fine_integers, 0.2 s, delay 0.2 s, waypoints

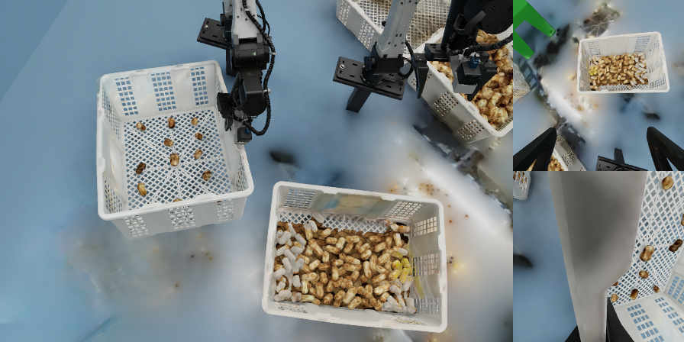R 296 -132 234, 42 -15 -90, 36 -88 32, 10. L 230 293 556, 61 22 -77, 18 -97 -13, 94. Camera 735 8 1297, -30 -3 -95, -28 96 6
29648,-13226,23417,27710,6278,5647,994,23013,29291,55595,-27831,-1966,-9781,9400

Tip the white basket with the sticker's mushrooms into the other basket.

32062,-12928,28817,26924,5608,7326,0,23057,29305,55681,-27968,-1928,-9811,9400
